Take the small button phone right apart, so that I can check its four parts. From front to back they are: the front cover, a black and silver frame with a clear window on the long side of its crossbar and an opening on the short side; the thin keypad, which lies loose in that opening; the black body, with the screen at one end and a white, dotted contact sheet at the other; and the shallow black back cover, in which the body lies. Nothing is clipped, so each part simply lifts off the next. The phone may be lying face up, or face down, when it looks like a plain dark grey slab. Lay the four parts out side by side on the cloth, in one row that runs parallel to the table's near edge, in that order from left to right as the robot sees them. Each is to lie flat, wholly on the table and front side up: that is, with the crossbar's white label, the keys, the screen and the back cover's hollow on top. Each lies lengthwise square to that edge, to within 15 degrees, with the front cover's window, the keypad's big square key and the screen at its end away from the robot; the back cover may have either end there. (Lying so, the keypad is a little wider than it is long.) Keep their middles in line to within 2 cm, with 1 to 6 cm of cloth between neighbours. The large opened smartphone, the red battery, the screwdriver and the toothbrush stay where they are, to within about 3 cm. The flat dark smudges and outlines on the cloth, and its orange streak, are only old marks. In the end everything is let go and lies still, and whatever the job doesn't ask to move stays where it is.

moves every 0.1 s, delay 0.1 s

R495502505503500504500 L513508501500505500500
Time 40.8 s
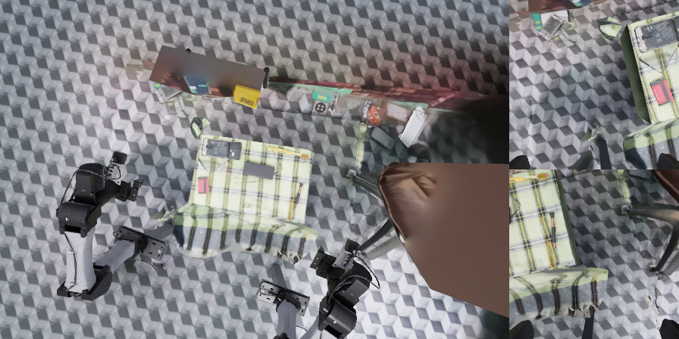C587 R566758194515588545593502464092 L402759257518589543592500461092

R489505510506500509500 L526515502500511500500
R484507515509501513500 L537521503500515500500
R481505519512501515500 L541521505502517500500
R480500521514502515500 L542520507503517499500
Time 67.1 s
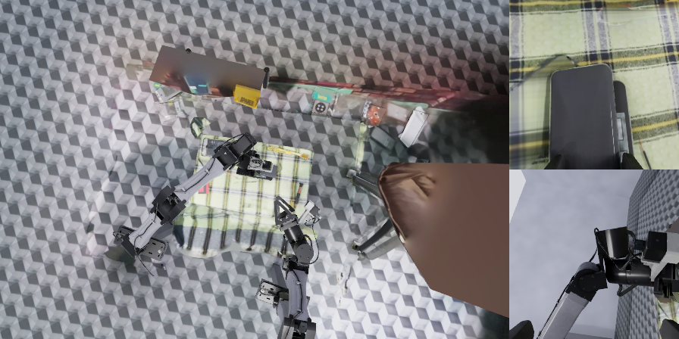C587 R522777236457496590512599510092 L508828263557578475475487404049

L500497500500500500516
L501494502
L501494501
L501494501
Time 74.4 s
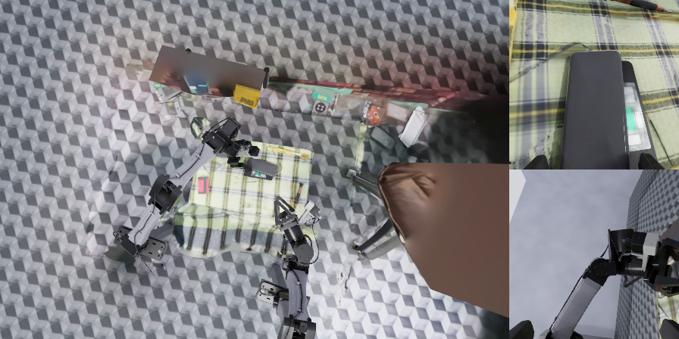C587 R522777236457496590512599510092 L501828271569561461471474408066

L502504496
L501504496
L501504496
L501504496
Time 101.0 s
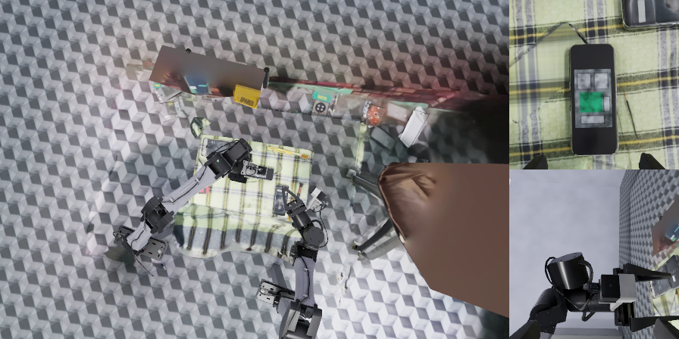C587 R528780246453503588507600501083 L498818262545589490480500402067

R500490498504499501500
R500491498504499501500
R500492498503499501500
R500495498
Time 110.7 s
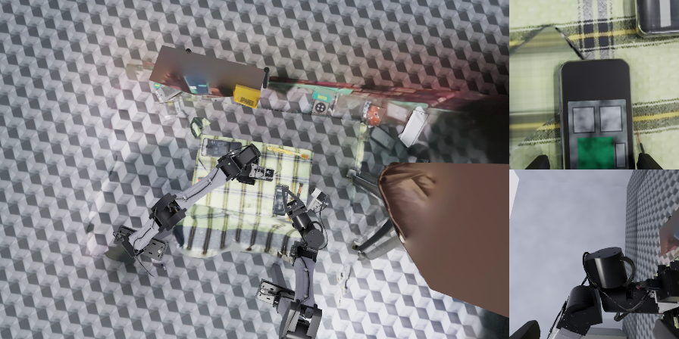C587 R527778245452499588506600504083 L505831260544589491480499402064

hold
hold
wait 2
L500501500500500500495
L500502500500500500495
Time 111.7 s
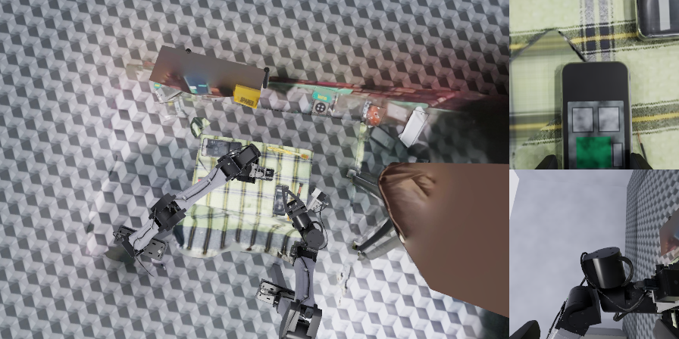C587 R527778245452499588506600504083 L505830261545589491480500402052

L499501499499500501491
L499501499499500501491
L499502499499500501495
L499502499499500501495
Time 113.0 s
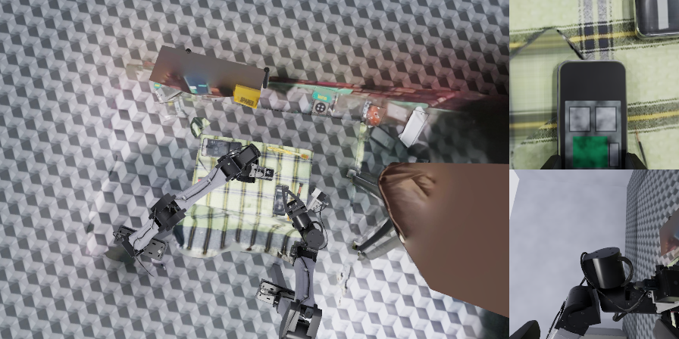C587 R527778245452499588506600504083 L505830261544589491480500402047

hold
hold
L500501500500500500514
L500501500500499501506
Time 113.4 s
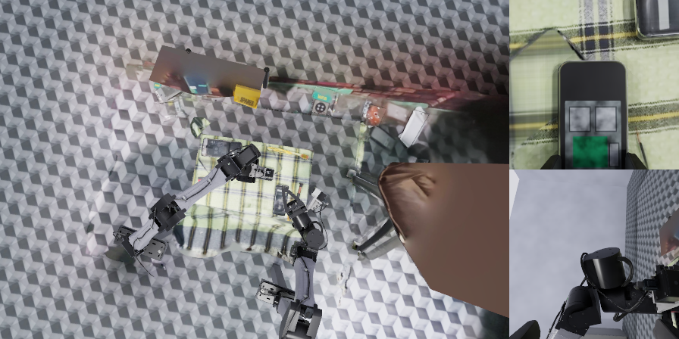C587 R527778245452499588506600504083 L505830261545589491480500402049

hold
L500500500500500500495
hold
hold
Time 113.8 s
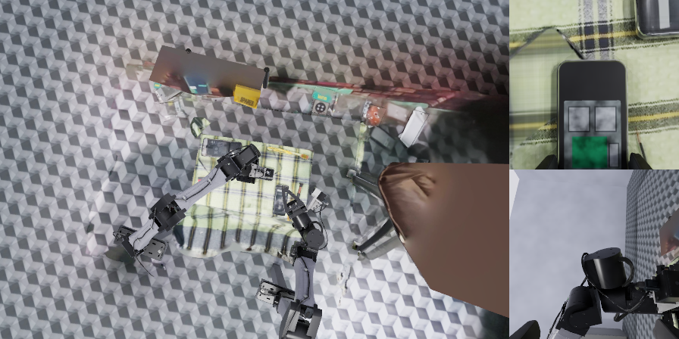C587 R527778245452499588506600504083 L505831261545589491481500402052

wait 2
L500501500
L500502500
L500503500
L500503500
L500503500
L500503500
L500503500
L499503500499500501495
L499503500499500501495
L499503500499500501491
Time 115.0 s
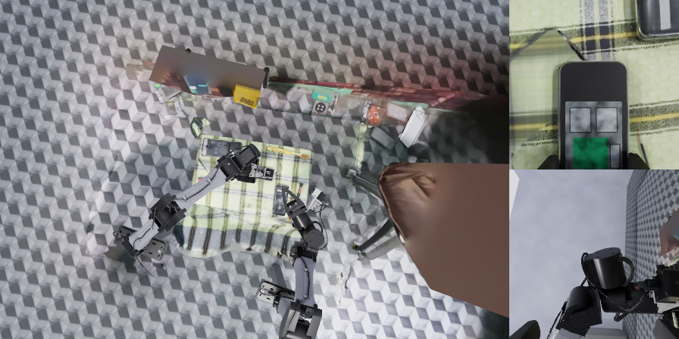C587 R527778245452499588506600504083 L505831261545589491481500402049

L499502500499500501491
L499503500499500501495
L499502500499500501495
L500502499499500501495
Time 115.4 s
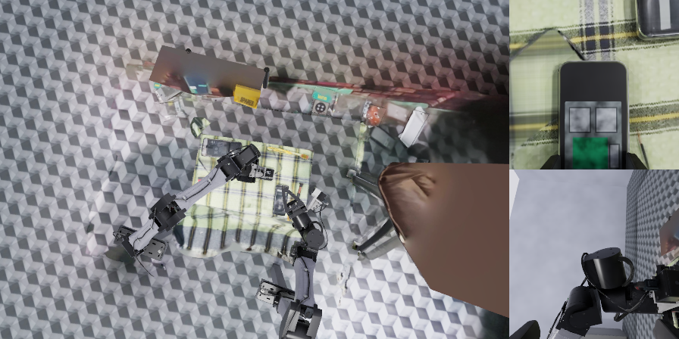C587 R527778245452499588506600504083 L505831261545589491481500402047

L500502499499500501506
L500502500
L500503500
L500503500
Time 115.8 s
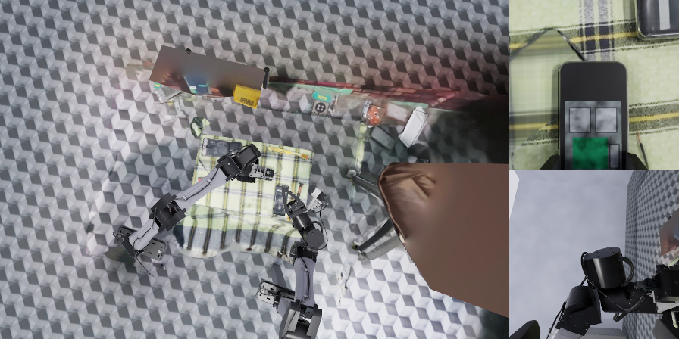C587 R527778245452499588506600504083 L505831261545589491481500402047

L500502499
L500502499
L499502499
L499502499
L499502499
L499502499
L499502499
L499502499
L499502499
L499502500
L499502499
L499502499
L499502499
L499502499
L499502500
L499502499
L499502499
L500502499
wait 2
L499496500
L499490500
R497502503 L500477500
R493505506 L501463500
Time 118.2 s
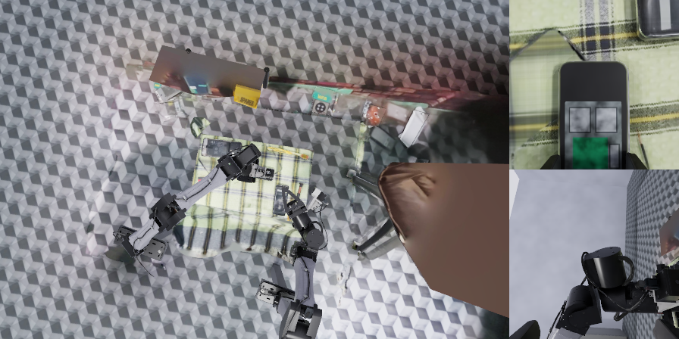C587 R527778245452499588506600504083 L505831261544589491481499402047

R491506509 L503455501498498497500
R488508511 L504451501495496495500
R489512514 L504456499488493492500
R491515515 L504458500483491490500
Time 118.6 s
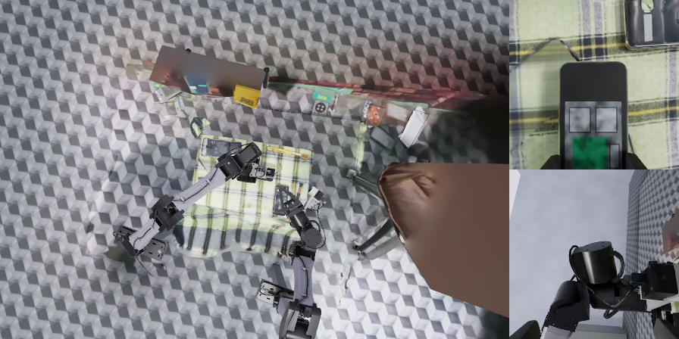C587 R524777246450498587506600506083 L506823260544589488482495402047

R495514512 L502463501479489489500
R498510509 L502465502477487489500
R501507506 L504466500476487488500
R501507506 L506464498476488487500
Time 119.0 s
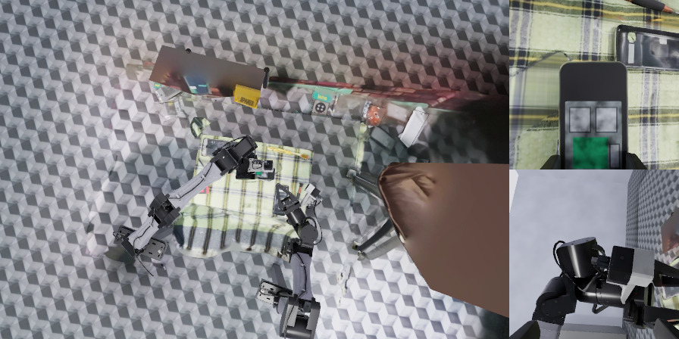C587 R522779248450499587506600505083 L505816260552582476492477403047

R501508505 L508462498476488486500
R500508505 L508462499476488486500
R500508504 L508461500477488485500
R499505503 L508458501478488485500
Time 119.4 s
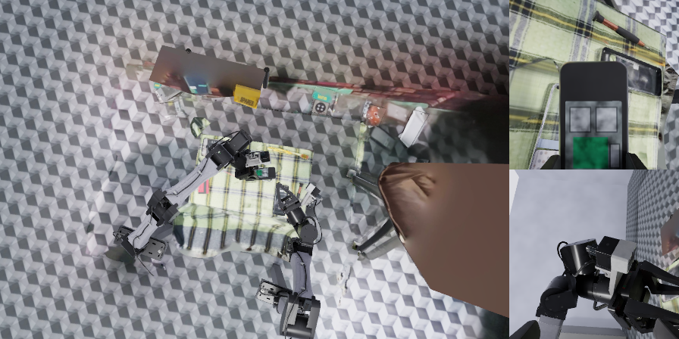C587 R523780249451499587506600504083 L506813259561571465502453412047

L508452502479488483500
L510441504481487481500
L510432505482487479500
L512424507484487478500
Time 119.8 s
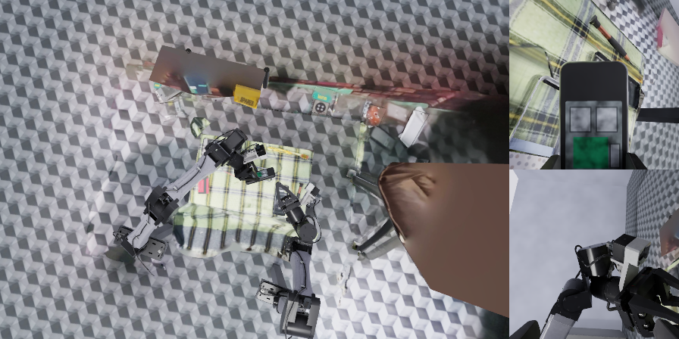C587 R523781250452499588506600504083 L505815257569558456513430429047

L512427508492491479500
L511429509493491480500
L509431508491491480500
L507431507487489480500
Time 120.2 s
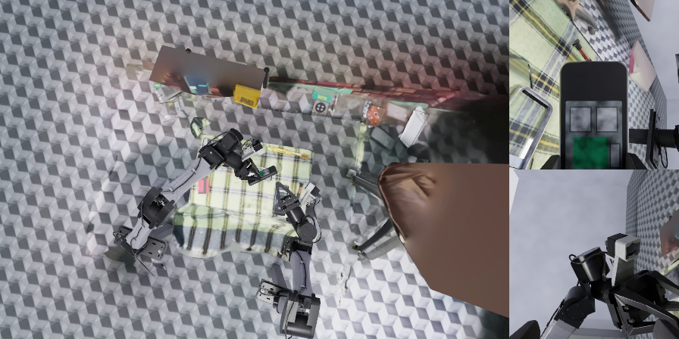C587 R523781250452499588506600505083 L507809257579543457515418445047

L507428509486488479500
L508424510487487477500
L508426510495491479500
L506429510502495481500
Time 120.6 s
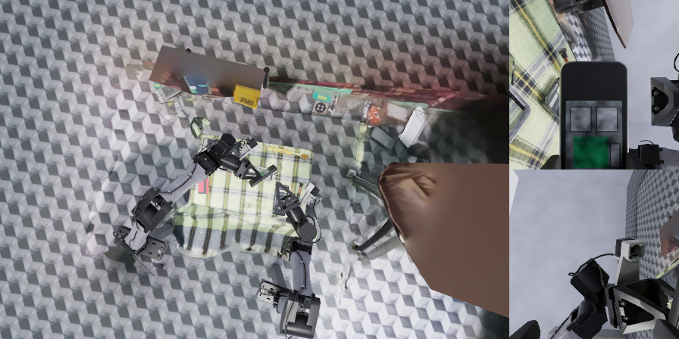C587 R523781250452499588506600505083 L508806257587529461517406469047

L506426509501494481500
L502433506503496483500
L501435504500494483500
L501434505499493483500
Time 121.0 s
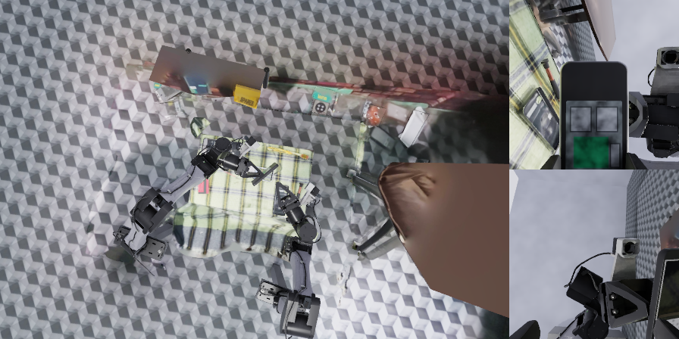C587 R523781250452499588506600505083 L510801258591519464513403479047

L501434504498492483500
L502435505502493484500
L502435506503492483500
L502435506503491483500
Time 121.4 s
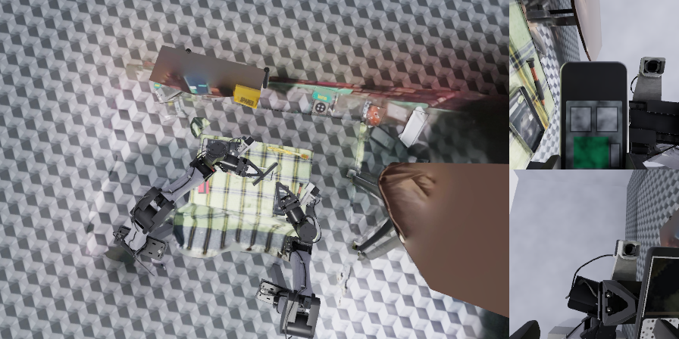C587 R523781250452499588506600505083 L509798258593511466509401492047

L501437505501489484500
L502438506501489484500
L502440505504491485500
L502441503508493486500
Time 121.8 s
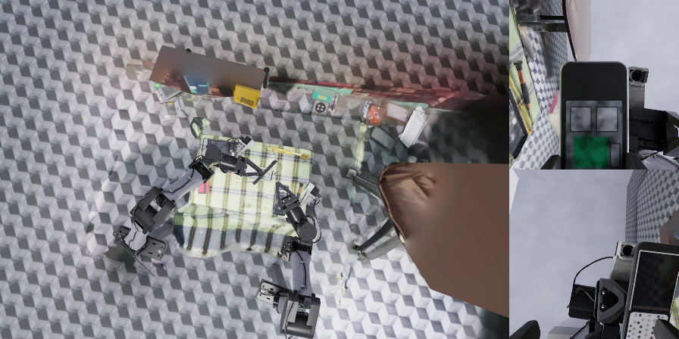C587 R523781250452499588506600505083 L509796259596505472506400502047

L502445501510495487500
L502448500510496488500
L502448500511496488500
L502448500511496488500
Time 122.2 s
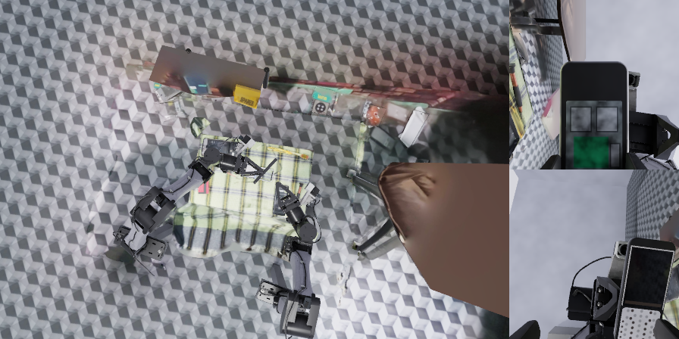C587 R523781250452499588506600505083 L509794260596503474504400504047

L501451499511496489500
L500460499509497491500
L499476500506498494500
L500493501502499498500
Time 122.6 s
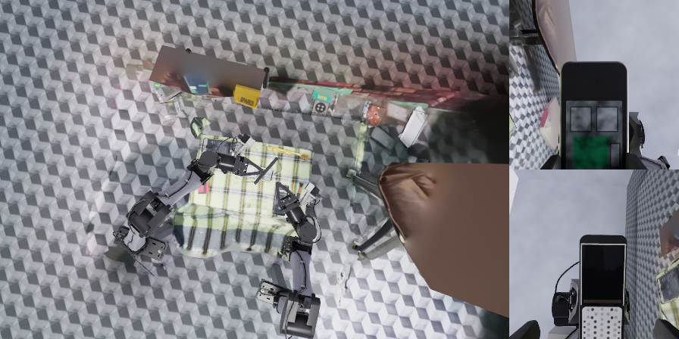C587 R523781250452499588506600505083 L510781260597496477495400495047

L500505502
L501507502
L501507501
L501507501
L500507501
L500507501
L500507501
L501507501
L501507501
L500506501
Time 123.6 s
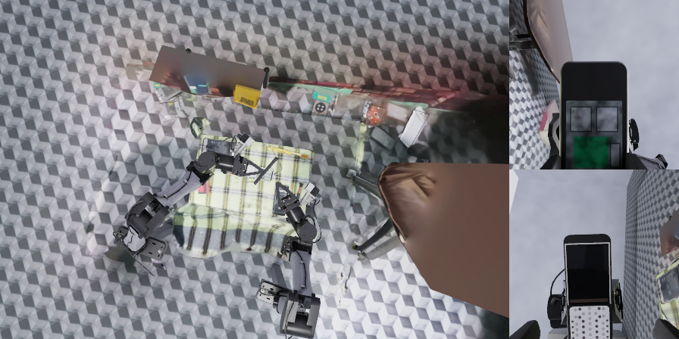C587 R523781250452499588506600505083 L510780260597495477493400493047

L500506501
L500505501
L500504501
L500504501
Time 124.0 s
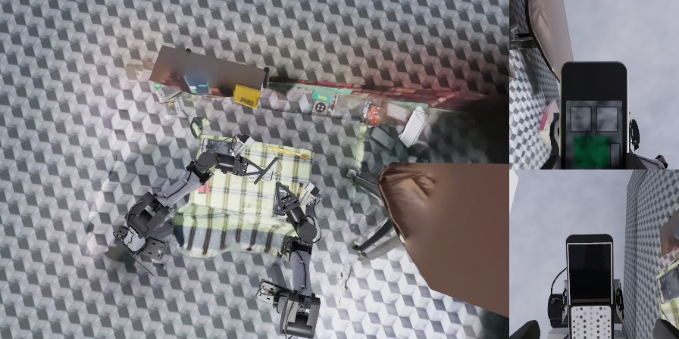C587 R523781250452499588506600505083 L510780260597496477494400494047

L500504501
L500504500
L500502500
hold
hold
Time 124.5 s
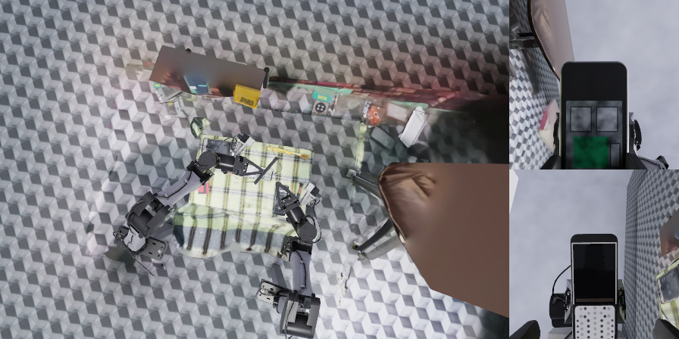C587 R523781250452499588506600505083 L510781260597496477495400495047

hold
R494499511
R489499519
R489499520
R493501518
R497501516499503500500
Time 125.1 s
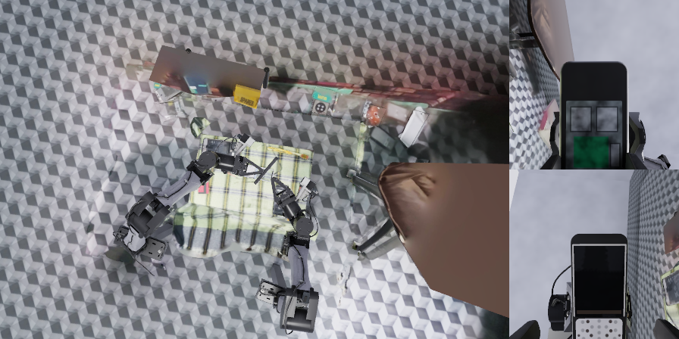C587 R518780254449498586506600506083 L510781260597496477495400495047

R497501517499503500500
R497501515499503500500
R499502511499503500500
R501503510499503500500
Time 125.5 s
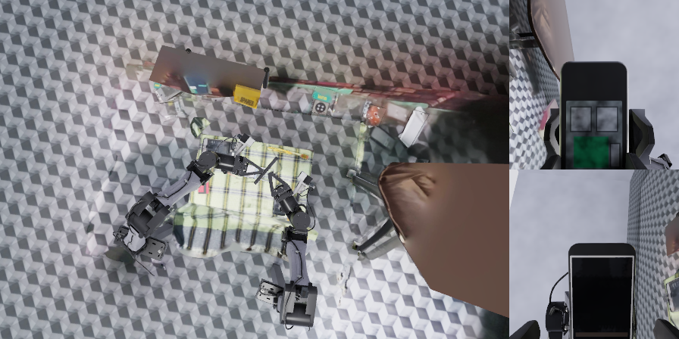C587 R516779259449498586506600506083 L510781260597496477495400495047

R501503510499503500500
R501503509499503500500
R500502508
R500502508
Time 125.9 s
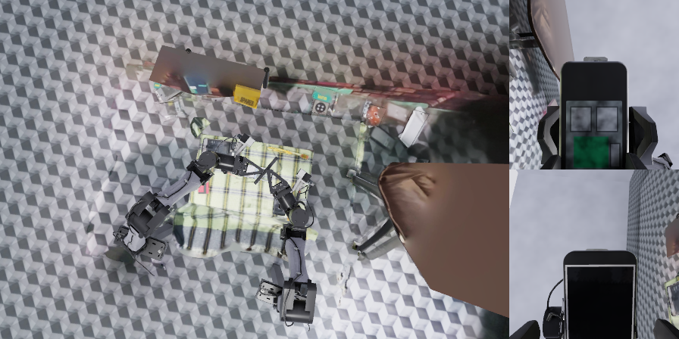C587 R515780261450498586506600506083 L510781260597496477495400495047

R501502508
R502502506
R503503504
R503502503
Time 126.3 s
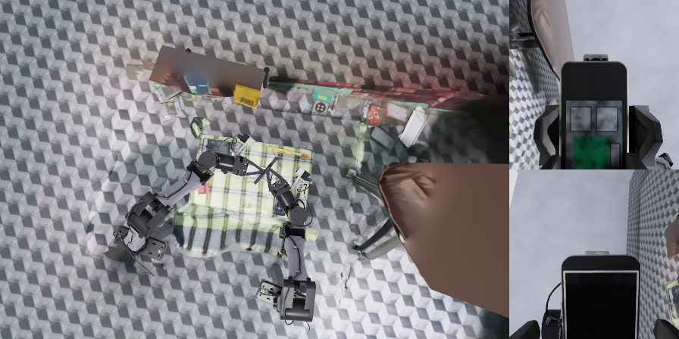C587 R514780263450498587506600505083 L510781260597496477495400495047

R503502503
R503502503499502500495
R502502502499502500495
R502501501499501500491
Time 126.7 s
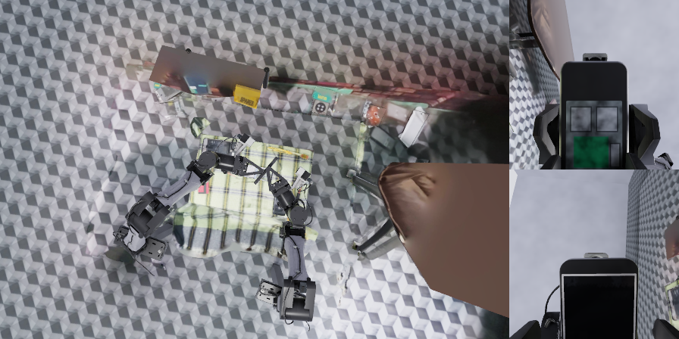C587 R515780263451499587506600505081 L510781260597496477495400495047

R501501500500501500491
R500500500500500500491
R500499500500500500491
R500499500500500500491
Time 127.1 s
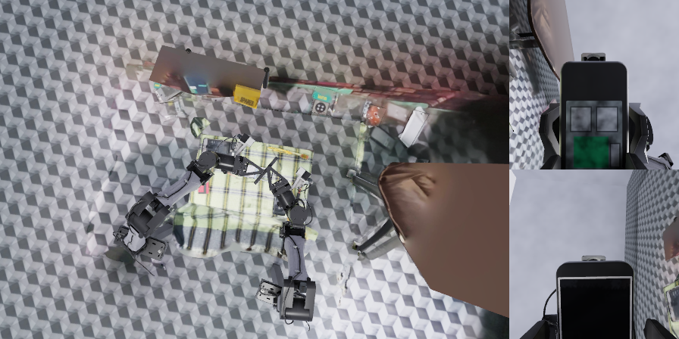C587 R515780263452499588506600504068 L510781260597496477495400494047

R500499500500500500495
hold
hold
hold
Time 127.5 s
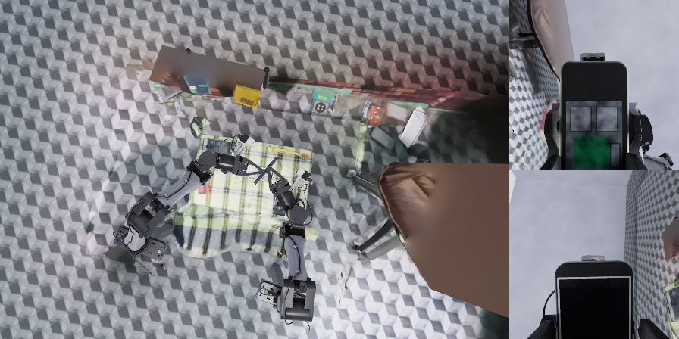C587 R515780263452500588506600504061 L510781260597496477495400494047

hold
R500499500501500500495
R500499499501500500495
R500499499501500500491
R500499499501500500491
R500499499501500500491
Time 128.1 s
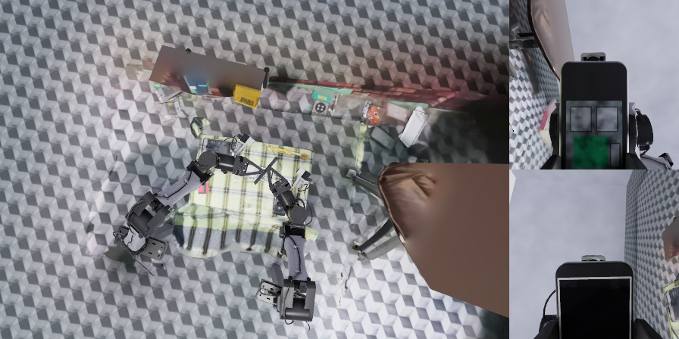C587 R515780263452500588506600504052 L510781260597496477495400494047

R500499499501500500491
R500500499500500500491
R500500500500500500495
R500500499500500500495
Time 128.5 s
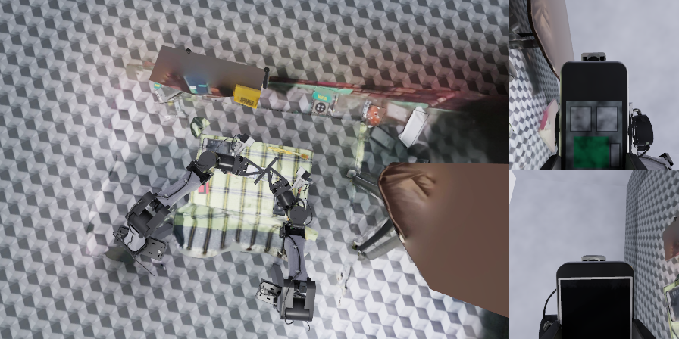C587 R515780263452499588506600504047 L510781260597496477495400495047

R500500500500500500495
R500500500500500500506
hold
hold
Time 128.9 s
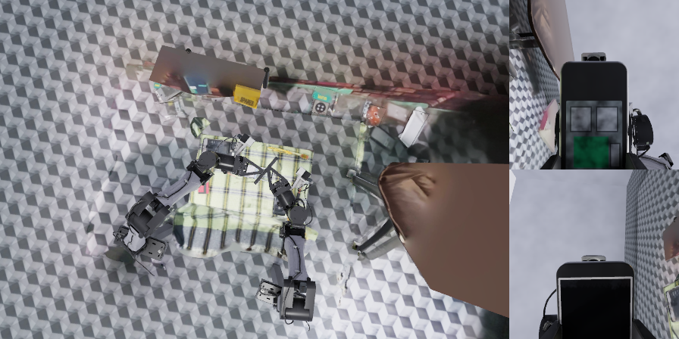C587 R515780263452499588506600504047 L510781260597496477495400495047

L500500500500500500518
L500500500500500500518
L500500500500500500512
hold
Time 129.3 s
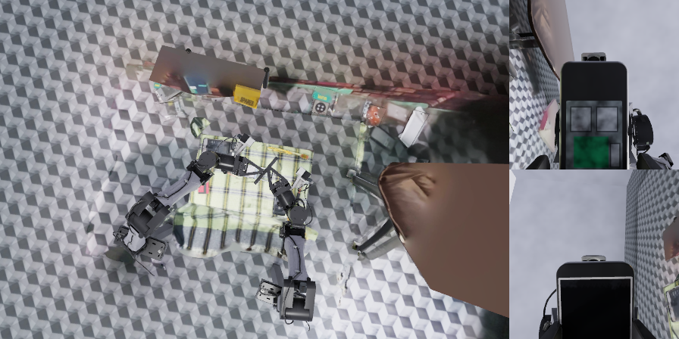C587 R515780263452499588506600504047 L510781260597496477495400495064

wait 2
R505501488 L485501504
R511503477 L471502507
R511502477 L473500506
R507498479499497493500 L472493509506502499500
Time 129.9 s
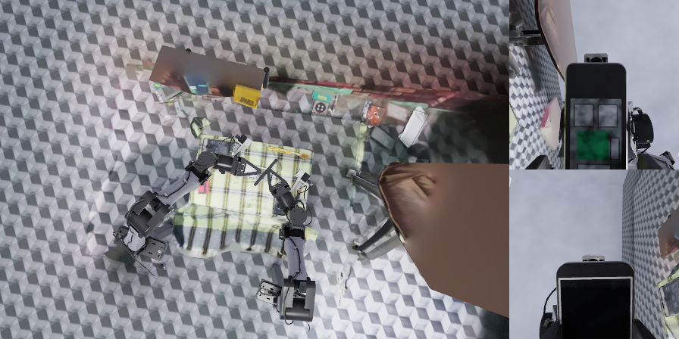C587 R515785261452503588506600500047 L506786261597498478497400497064

R504491482500494486500 L475486506512505499500
R498499481495492480500 L478487501519509501500
R496510482491491477500 L480491500522511504500
R494518484488490476500 L484494500524513506500
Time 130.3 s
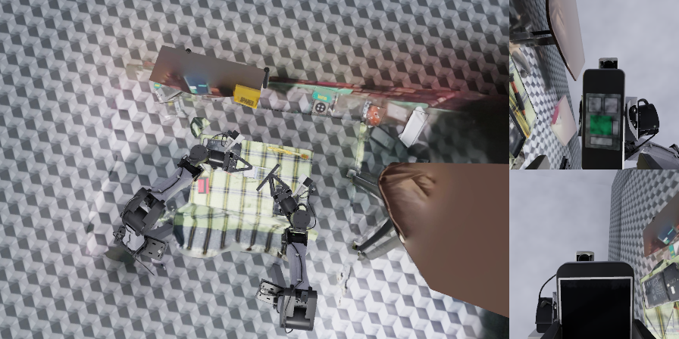C587 R517786257452511587518598498047 L500788264597503475500401488064

R494520485486490475500 L487495500525514507500
R493520484486490475500 L486498499525514508500
R494519482486490475500 L483502497524514509500
R493519482486491474500 L480507495523514510500
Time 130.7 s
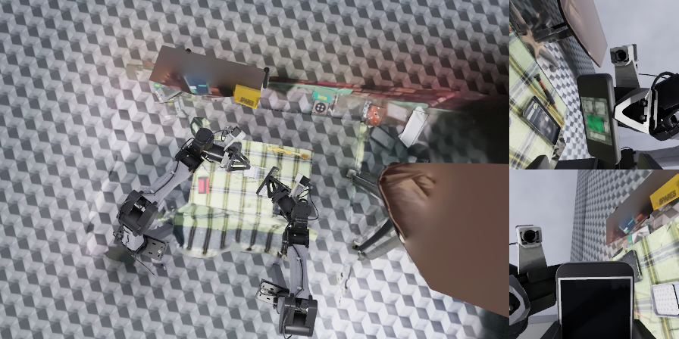C587 R516793254450534580541590487047 L498788266593517467504407463064

R493519481486491474500 L479513495521515511500
R495519481486492474500 L479524496520514513500
R497519481486492474500 L478536496517513516500
R499520482486493474500 L476539494516512518500
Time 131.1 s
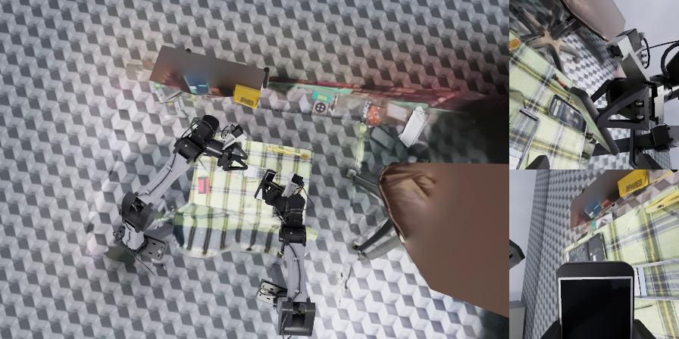C587 R514800251456555570564575481047 L496786267587532462501423437064

R499523482485493474500 L476533495517511517500
R500527482484493474500 L476526497518511515500
R501532481482494474500 L478523498518511514500
R502534480481494473500 L480523500519512514500
